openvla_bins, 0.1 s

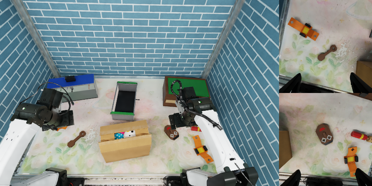R 206 153 759, -2 44 90, 99 -13 9, 89. L -363 137 722, -13 29 95, 97 -17 19, 82. Camera 875, 2 -64 -77

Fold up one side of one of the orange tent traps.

127 129 136 123 126 123 239 126 128 133 127 123 123 184
